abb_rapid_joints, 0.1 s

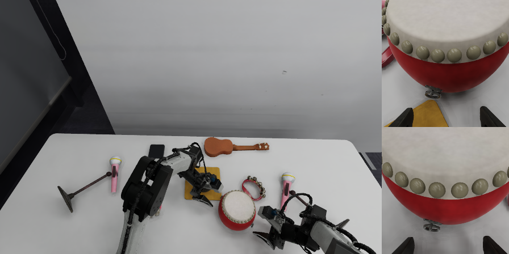R joints -32 74 22 -41 -52 -94, 185 -208 47, 38 69 -61, 87 -49 -1, 70. L joints -26 126 84 -51 55 96, 287 -45 47, -39 -71 -58, -87 50 -3, 71. Camera -50 38 840, 67 2 -74, 3 -100 0
T_ROB_R: MoveAbsJ [-32.0,74.4,22.0,-41.2,-51.9,-93.8], vmax, fine, tool0;
T_ROB_R: g_MoveTo 70.1;
T_ROB_L: MoveAbsJ [-26.1,126.4,83.6,-50.6,54.6,96.4], vmax, fine, tool0;
T_ROB_L: g_MoveTo 70.6;

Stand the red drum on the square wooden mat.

T_ROB_R: MoveAbsJ [-32.0,74.4,22.0,-41.2,-51.9,-93.9], vmax, fine, tool0;
T_ROB_R: g_MoveTo 69.7;
T_ROB_L: MoveAbsJ [-26.1,126.3,83.6,-51.9,54.7,96.5], vmax, fine, tool0;
T_ROB_L: g_MoveTo 70.1;
